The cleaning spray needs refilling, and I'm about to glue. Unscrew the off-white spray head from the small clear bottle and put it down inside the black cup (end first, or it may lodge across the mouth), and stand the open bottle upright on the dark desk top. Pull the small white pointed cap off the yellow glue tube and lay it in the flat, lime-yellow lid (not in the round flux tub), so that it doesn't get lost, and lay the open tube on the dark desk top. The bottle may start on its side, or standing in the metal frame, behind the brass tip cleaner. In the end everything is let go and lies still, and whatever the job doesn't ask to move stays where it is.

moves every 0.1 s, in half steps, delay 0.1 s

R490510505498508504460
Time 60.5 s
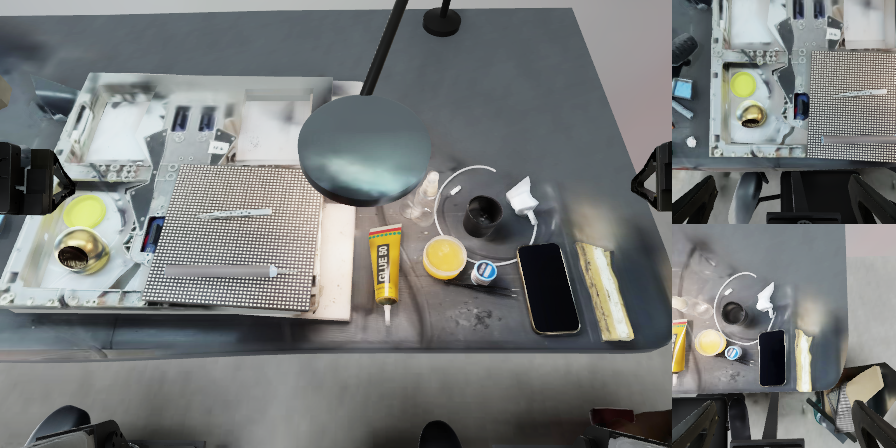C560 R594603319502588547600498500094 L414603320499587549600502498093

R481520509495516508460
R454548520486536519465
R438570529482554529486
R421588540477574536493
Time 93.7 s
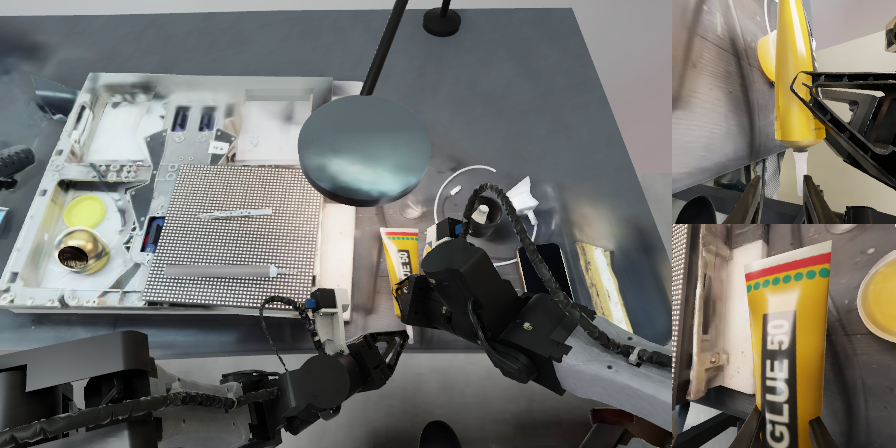C560 R522659310456576548587548504028 L523662295576533556544410493037

R496496504 L506476498502502494500
R509500509 L510482505
R513504509500504494490 L513484507
R513504507500504494490 L514484505
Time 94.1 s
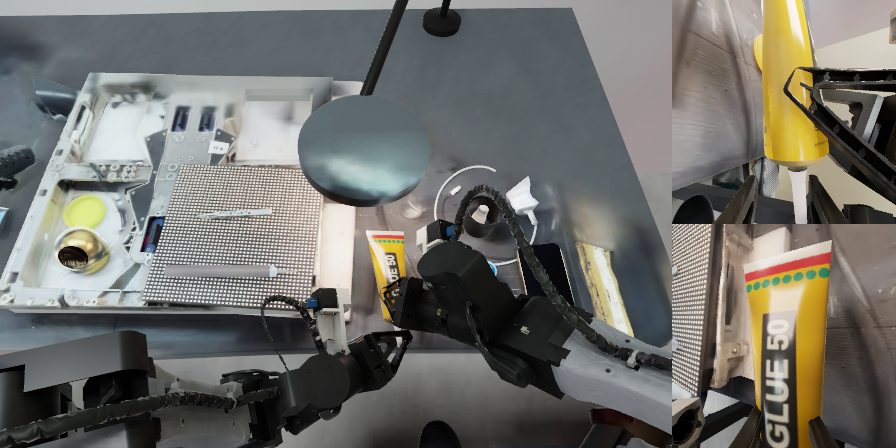C560 R519658309452574547585552506028 L524661294577532556543410493037

R512504505500502494490 L510488505
R512504505500502494490 L506494504
R510504503500502494490 L504496504
R508504503 L504496504
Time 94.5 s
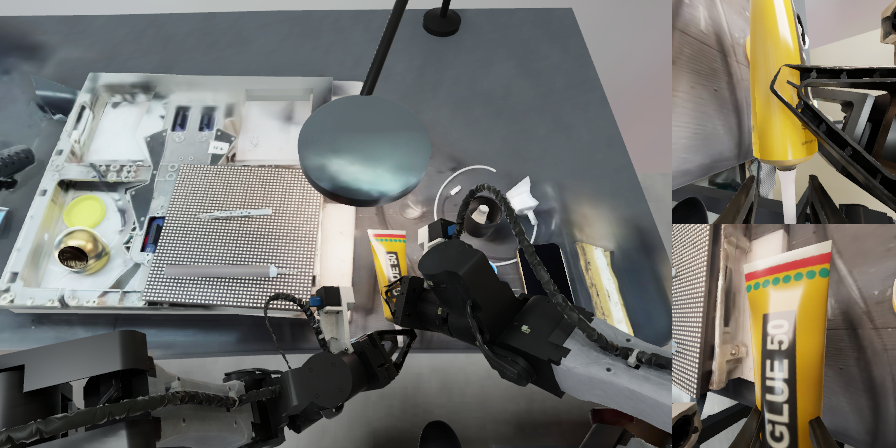C560 R520658310453574547586551505028 L525660295577531555542409493037

R504504500 L502494504
R502504500 L502496504
hold
hold
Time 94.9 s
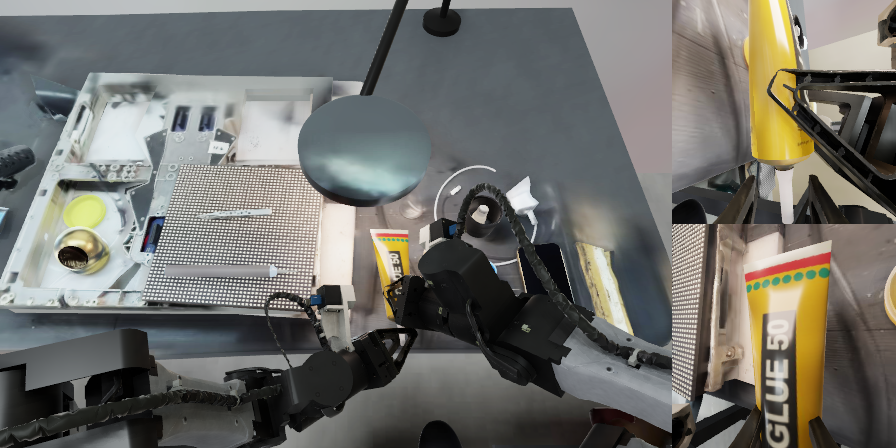C560 R521658310454575548587550505028 L525660295577530556541409492037

hold
hold
hold
L500500500500500500462
L500500498500500500462
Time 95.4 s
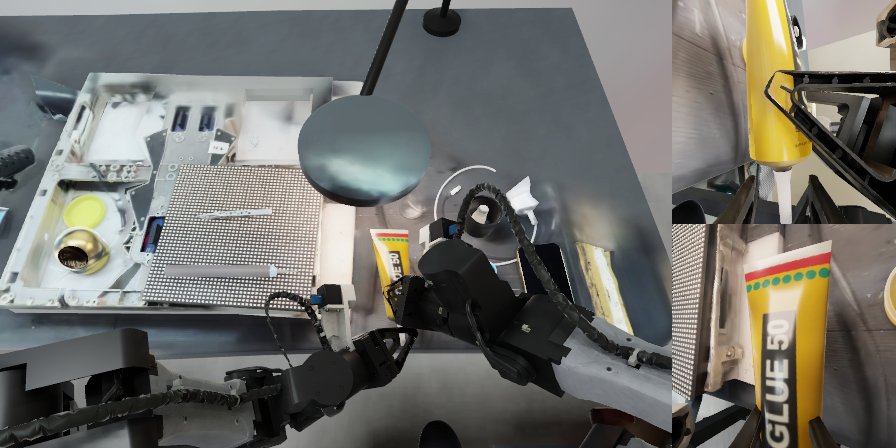C560 R521658310454575548587550505028 L525659295577530556541409492015

L500500500500500500485
L498500500500500500494
L498500500500500500494
L500500498500500500494
hold
L498500496
R500502504 L499500484
R499502508 L500502474
R501500514 L499502464
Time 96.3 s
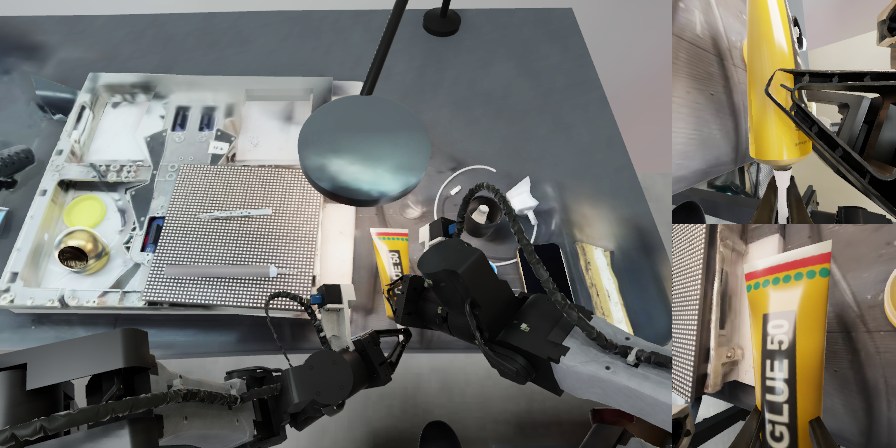C560 R520658310454575547587550505028 L525660296576530557542409492007

R502500520 L500502448
R506498529 L501502438
R511496539506508496490 L506502428498508500494
R518492546508512497490 L508500426498512500494
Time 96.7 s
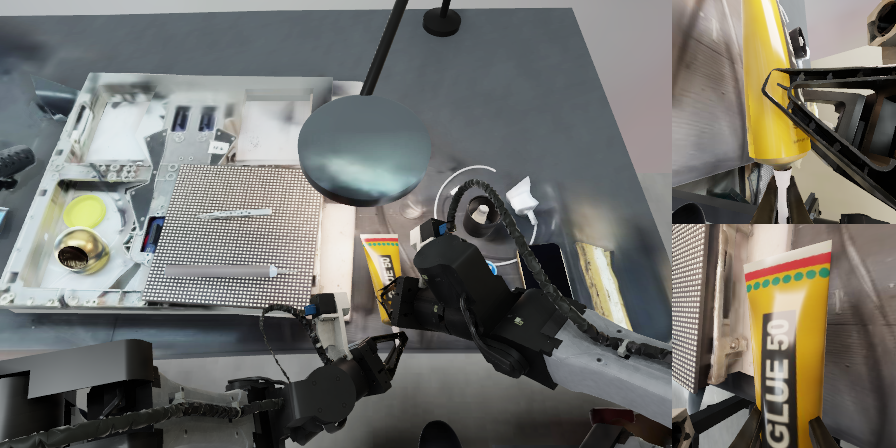C560 R517660308449577540585552509028 L523660294572530563542410495007

R524490554512516495490 L512498425498516500494
R528486554514518495490 L513496435498518500494
R508488527512508499490 L498494476498506498494
R497488510508502501490 L490496499
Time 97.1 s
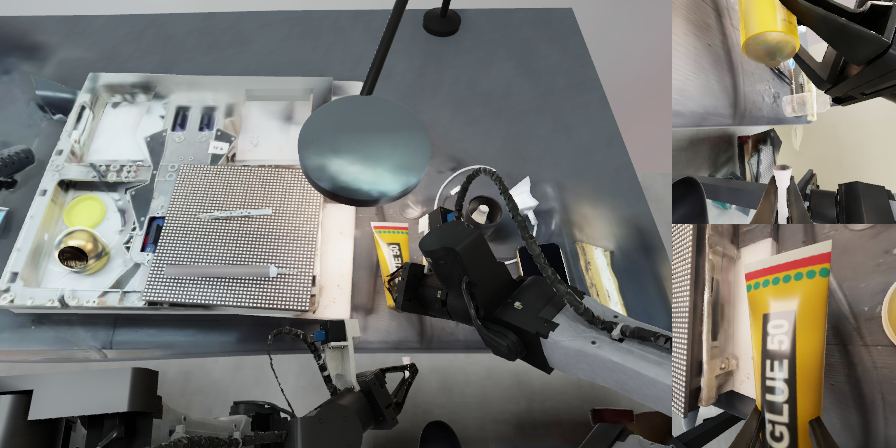C560 R521660315455577546587549503028 L527660283577530556542410492007

R497490508506500500490 L490496499
R498492506 L490496499
R496492506 L490496499
R496492506 L492496499
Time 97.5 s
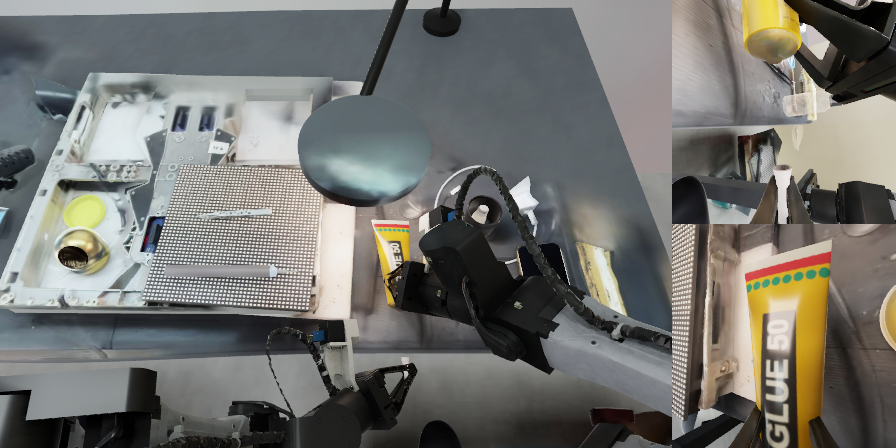C560 R522659315455576546587549504028 L526660283577531556542410492007

R496492504 L496496500
R498494502
hold
hold
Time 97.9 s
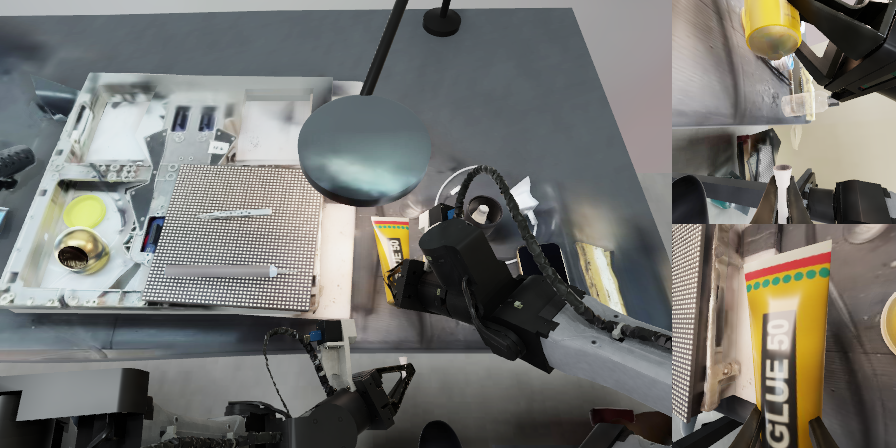C560 R521659316455576548587549504028 L525660283577530556541409492007

hold
R498504500500500494490 L486496505500500502494
R498508502499502486490 L473492510500498506494
R500524504495504465490 L438480525497498512494
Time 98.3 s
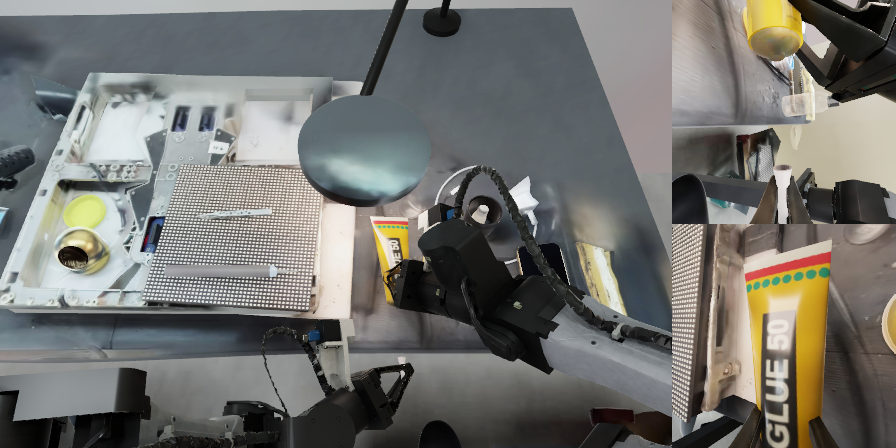C560 R520658316455575548587548505028 L524659284577530556541409493007

R506542504488508447490 L411476533495498518494
R514562503485510431490 L380476543492496525494
R526572500484514423490 L368486540491500533494
R538574501486514429490 L363500537489502543494
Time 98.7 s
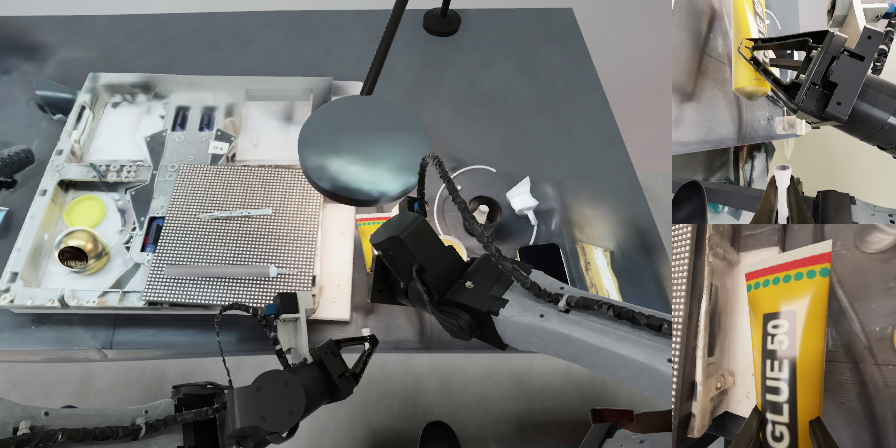C560 R515662319475585547597525504028 L507645293574529561539408497007

R546570502487514439490 L359516533484506549494
R550560502489514457490 L357528527480508555494
R544550501492512471490 L362524521478512554494
R536538499495508484490 L370514520476516548494
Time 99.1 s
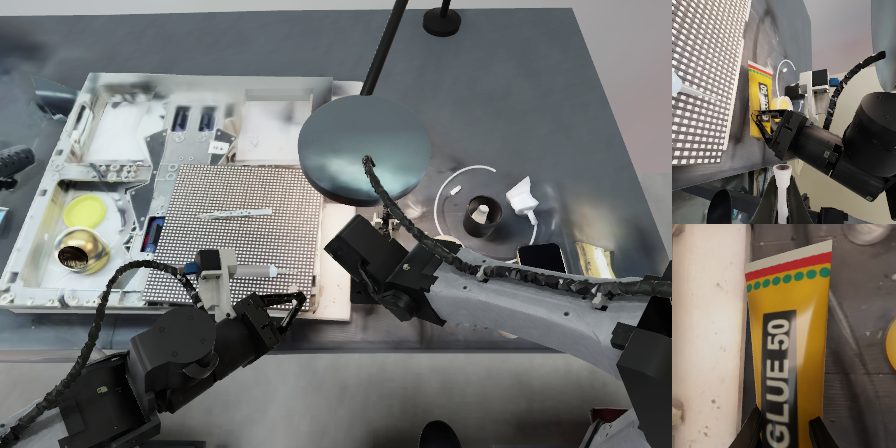C560 R517671321496590544600504501028 L482640305564541566551414504007

R530530500495508488490 L374508520476518544494
R526524498497506490490 L380514525475522538494
R525524494495506490490 L390514527478524530494
R525520494495506492490 L397514534478526524494
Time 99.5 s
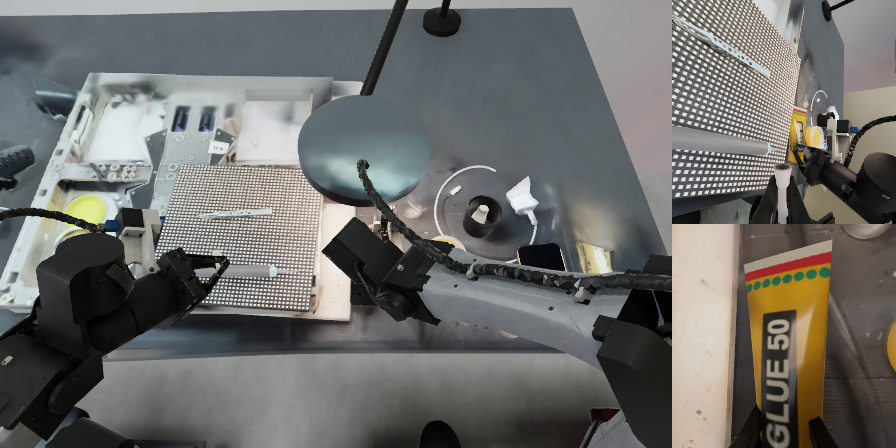C560 R517672321497590544600503501028 L456638316550557566564425516007

R527520494495506492490 L403506541482528519494
R527520494495506492490 L402498548486526519494
R527520492495506490490 L399494554490524521494
R525520492495506490490 L399504554488520529494
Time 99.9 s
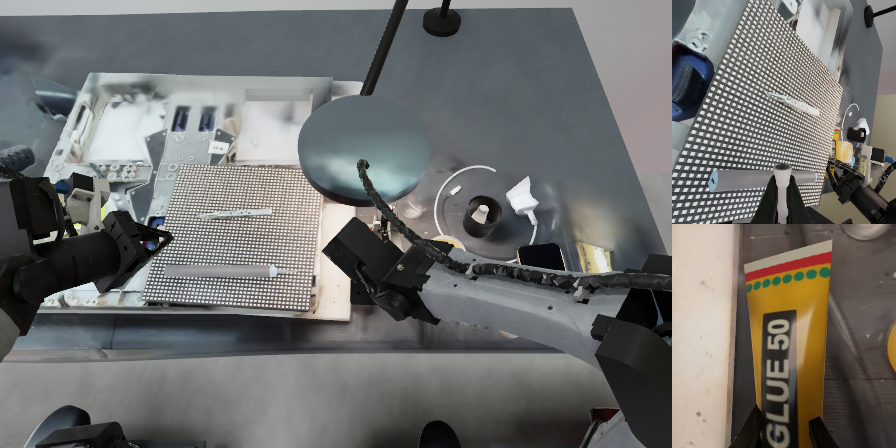C560 R517672322497590544600503500028 L435640327544568558571434524007

R523516490495504492490 L395516556483516535494
R517512491496504494490 L389532554476512544494
R513506493 L379544555472508552494
R506504496 L372550552467504558494
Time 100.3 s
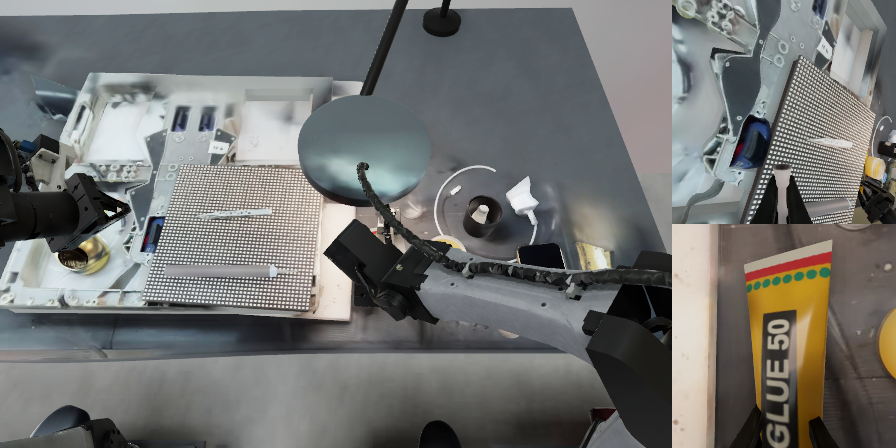C560 R519674321501590543600500498028 L417642339532580551583450526007

R502502498 L366552552465502561494
L368550548465500559494
L372548544465500557494
L395540530468500548494
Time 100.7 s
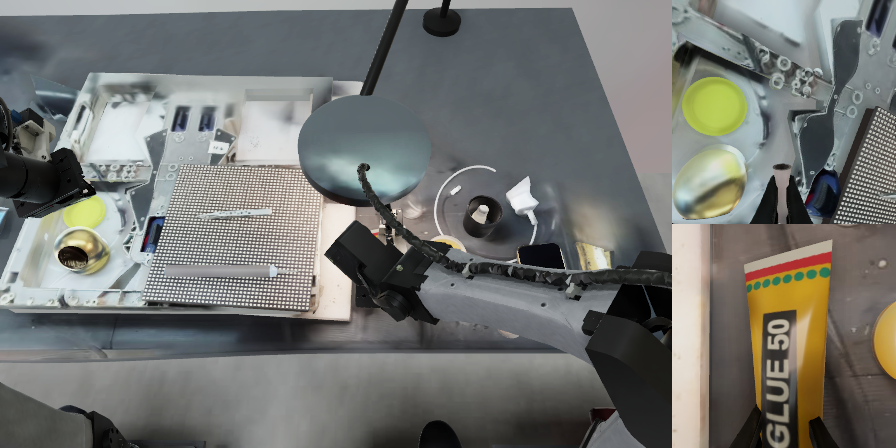C560 R520674321502591542600499498028 L397649350507591541592479532007

L416534518473500538494
L446524502478500524494
L466518495483502517494
L481514492485502509494
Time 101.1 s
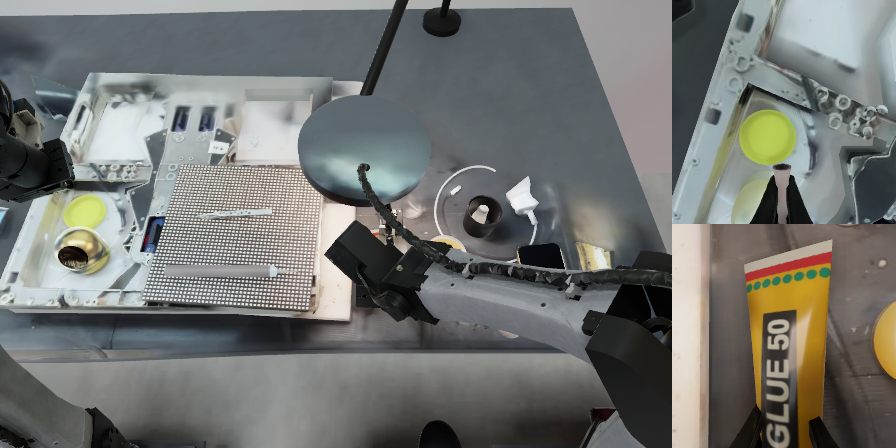C560 R520674321502591542600499498028 L387652354492594534594495535007

L491514491488504505494
L494514494490504503494
L496516494490502501494
L496514494490502501494
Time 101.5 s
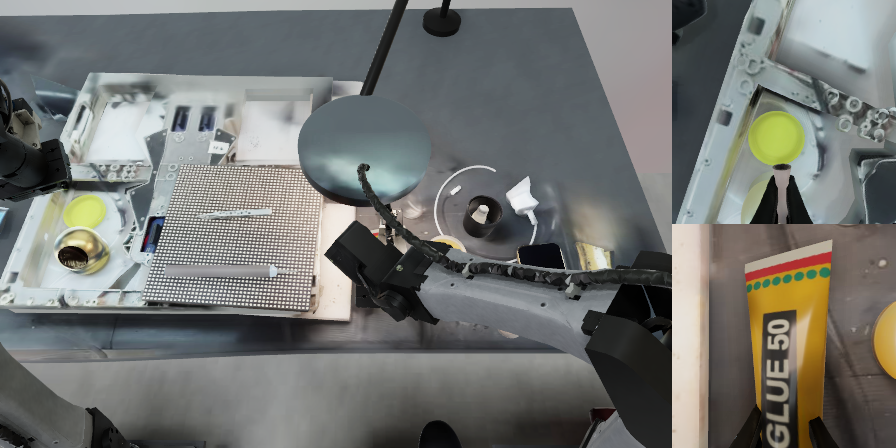C560 R520674321502591542600499498028 L386652353490594533594498534007

L498514494492502499494
L500508496494502500494
hold
hold
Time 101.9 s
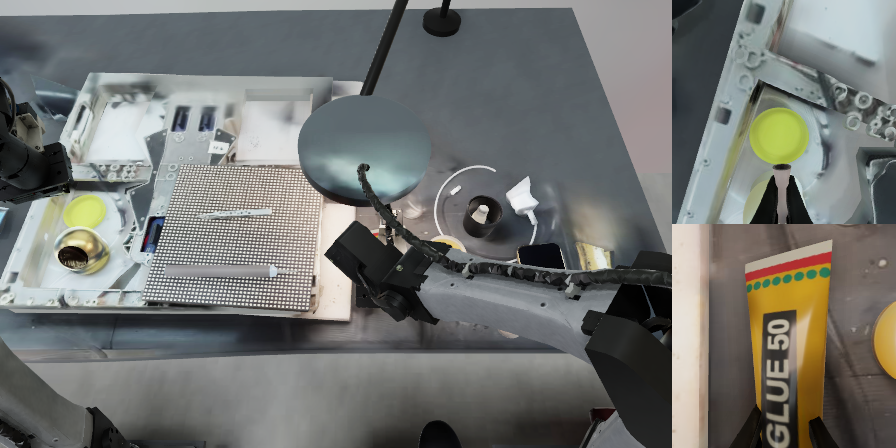C560 R520674321502591542600499498028 L386653353491595530594499533007

hold
hold
hold
R500500500500500500530 L500510502
R500500500500500500530 L500520502
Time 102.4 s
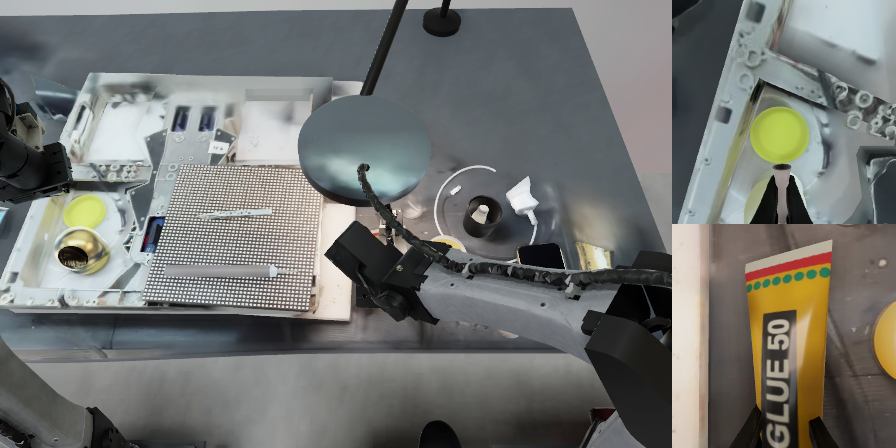C560 R520674321502591542600499498032 L386653352491595529594499533007

R500496498500500500524 L498546500
R500494496 L498570500
R499476488 L496584500
R499460482 L493582508
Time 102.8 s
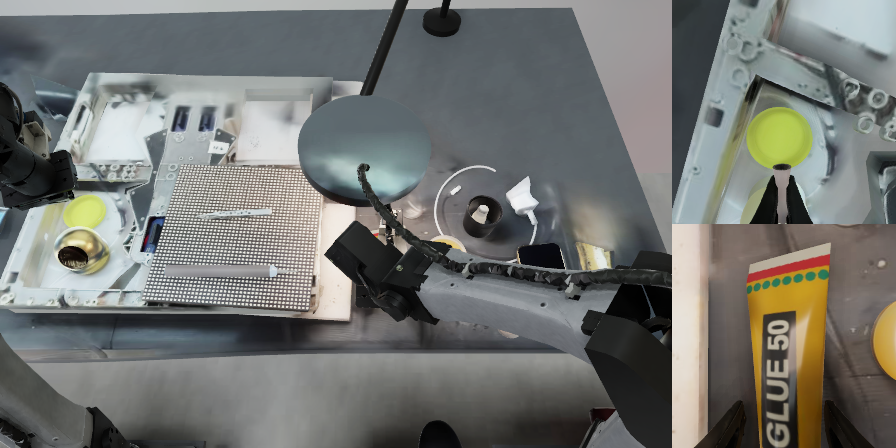C560 R520674320502590542600499497056 L386661351491596527594499533007

R503436466 L491566515
R501410456 L490554521508500503494
R508400444504500506500 L492540519508500503494
R519406435502500506500 L495532514
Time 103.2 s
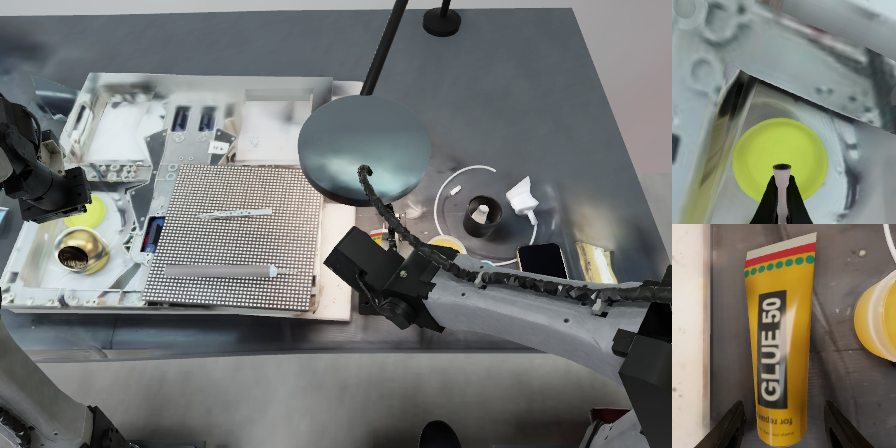C560 R521667314502591542600498498056 L385670353491596528594499533007

R525426438 L498520506
R531448442 L500514502
R528474456496504496500 L500512500
R525486468496504496500 L502512496
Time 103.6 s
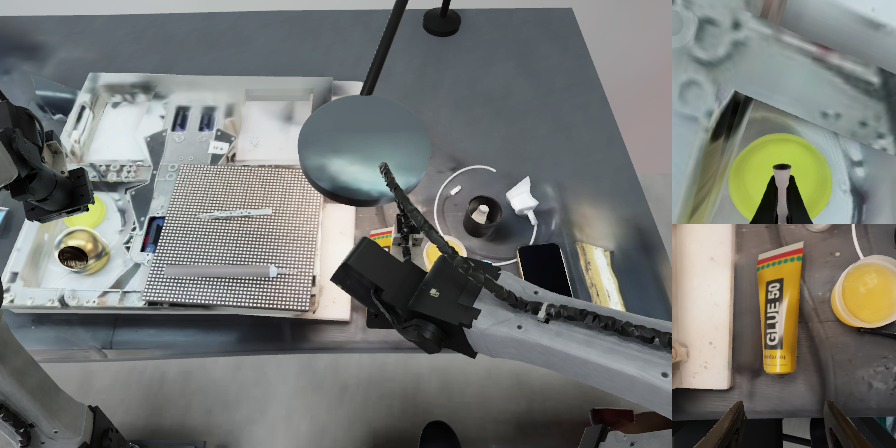C560 R523657307500590543600500499056 L384671355490595530594499533007

R516490481 L502512496
R511488489 L502510496
R507486492 L500506498
R505486492
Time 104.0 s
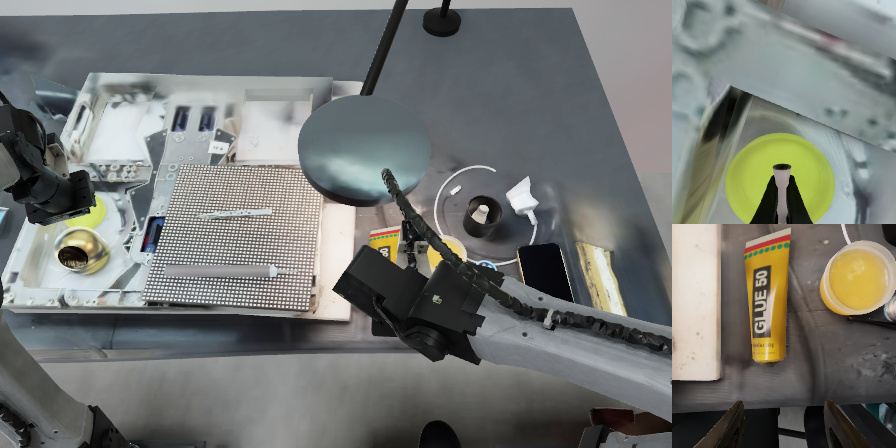C560 R524658305502591542600498498056 L385673354490595530594499533007

R505486492
R505486492
R502488494
R502492496
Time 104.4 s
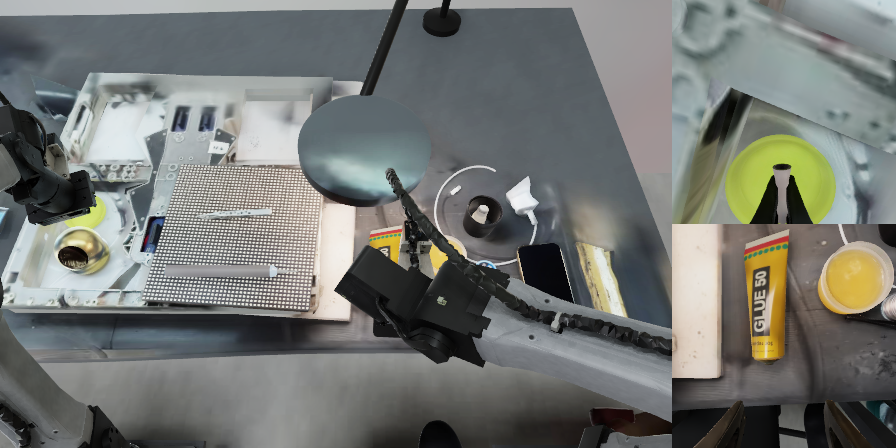C560 R525656305501591542600500497056 L385673354490595530594499533007

hold
hold
hold
hold
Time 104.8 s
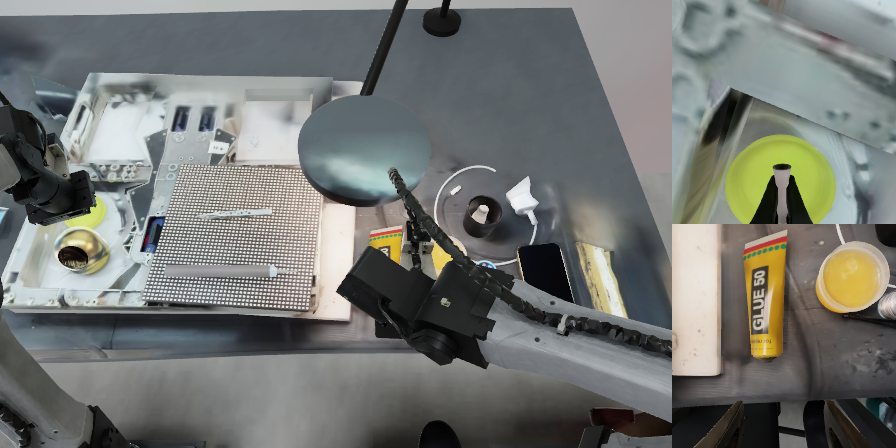C560 R525656304502591542600499497056 L385673354490595530594499533007

hold
L502500498498500500515
L502498498498500500515
L502494496498500500512
L494488494
L497468486
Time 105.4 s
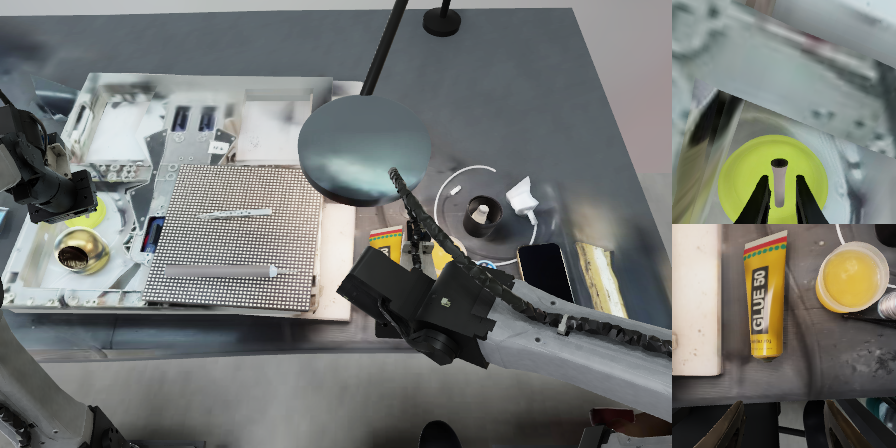C560 R525656304502591542600499497056 L386673355492595531595497533020

L500448480
L500422476
L502396480
L498364494506500504500
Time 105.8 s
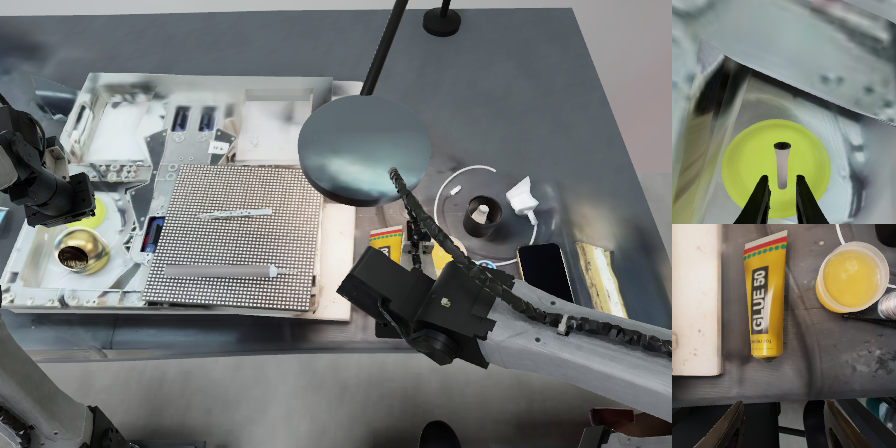C560 R525656304502591542600499497056 L386670351493596526594498533020

L498348502508500505500
L498362500506500504500
L503386490
L505424482
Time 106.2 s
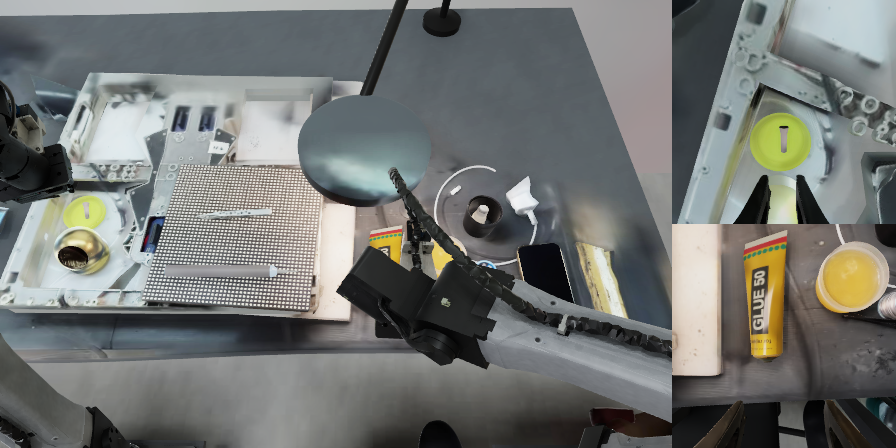C560 R525656304502591542600499497056 L385652353491595530594498533020

L507444483
L505454488
L500454496506500504500
L498454502508500505500
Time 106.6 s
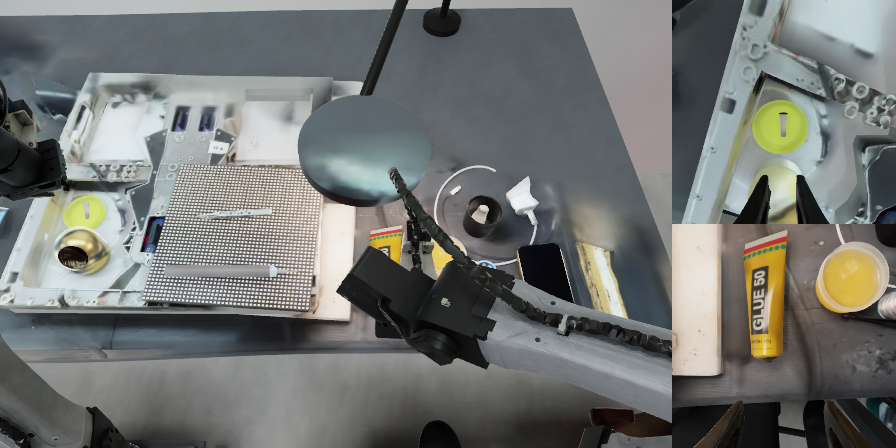C560 R525656304502591542600499497056 L386651351493596526594498533020

L498454504510500505500
L498454504510500505500
L498454506510500505500
L498458506510500505500
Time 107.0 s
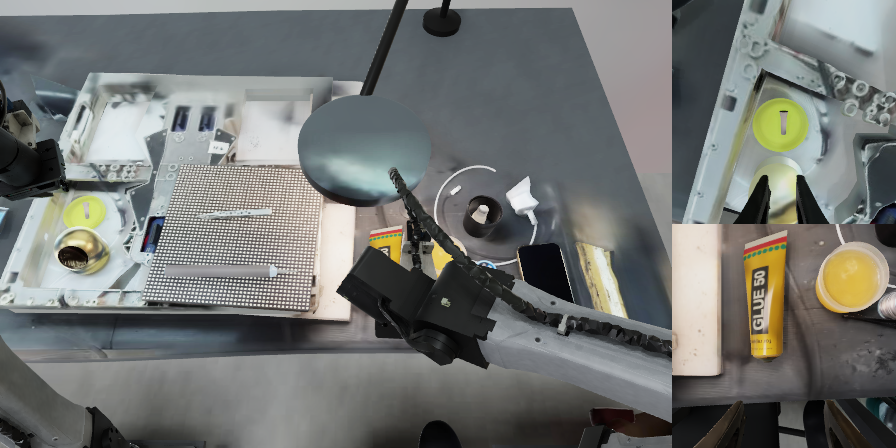C560 R525656304502591542600499497056 L386649351492596527594498533020

L500470504506500504500
L500490500
hold
L502508500
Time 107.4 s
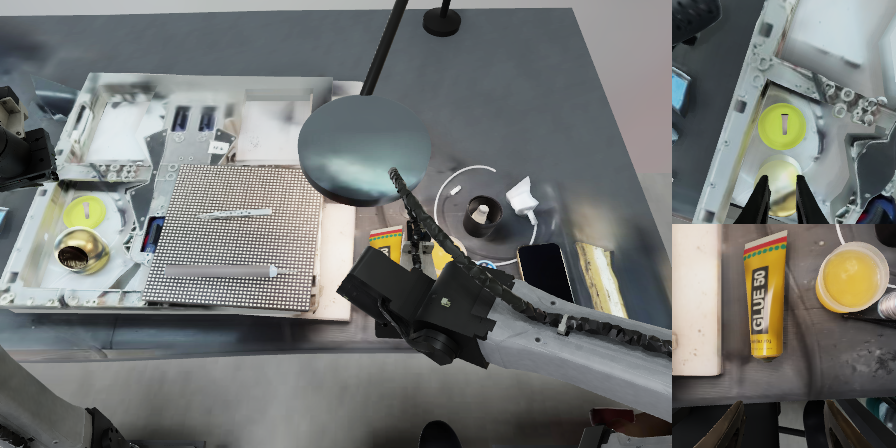C560 R525656304502591542600499497056 L385644351490595530594499533020

L502506500
L502506502
L502506502
L502506502
L500506502
L500506502
L500506500
L500506500
L500506500
L500506502
L500504502
L500504500
hold
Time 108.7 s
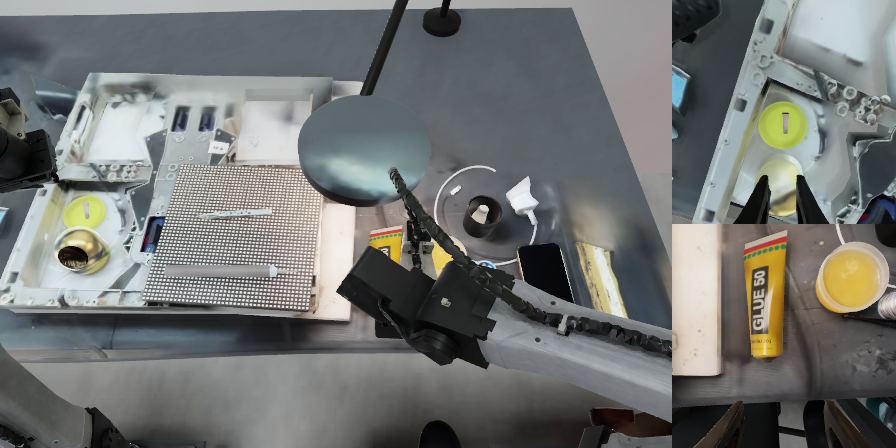C560 R525656304502591542600499497056 L385645351491595529594499534020

hold
hold
hold
hold
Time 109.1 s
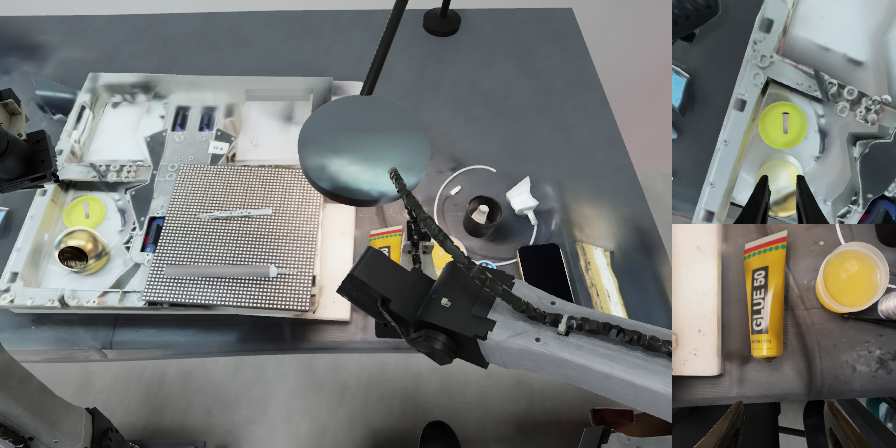C560 R525656304502591542600499497056 L385645351491595529594499534020

hold
hold
hold
hold
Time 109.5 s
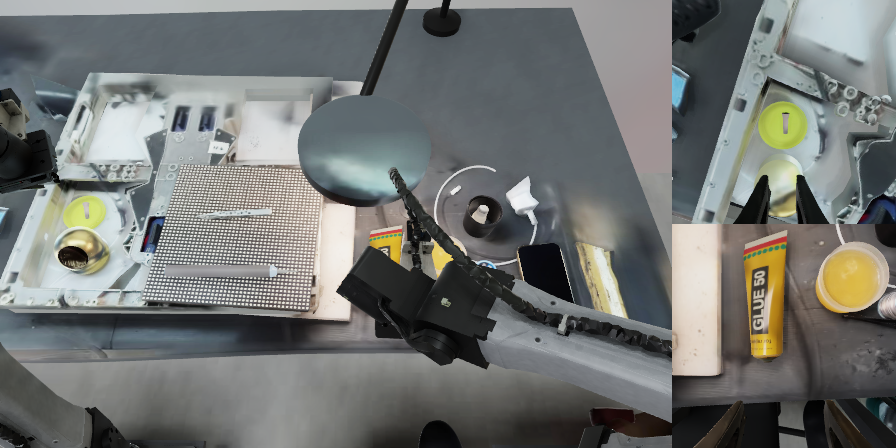C560 R525656304502591542600499497056 L385645351491595529594499534020

hold
hold
hold
hold
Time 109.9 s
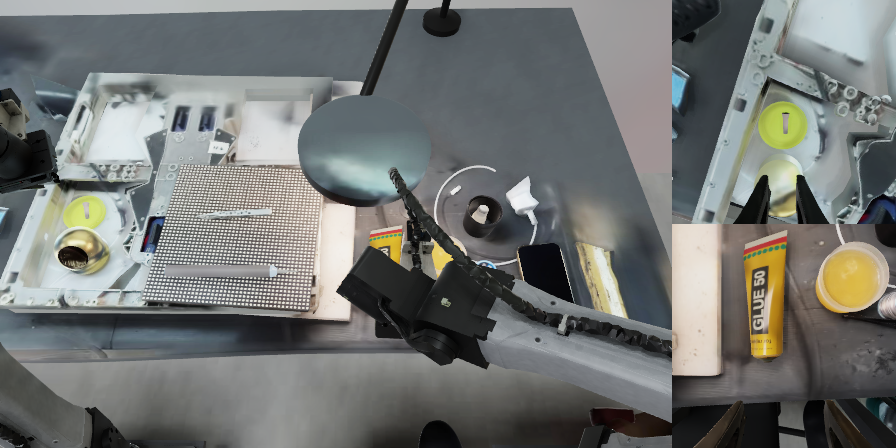C560 R525656304502591542600499497056 L385645351491595529594499534020

done
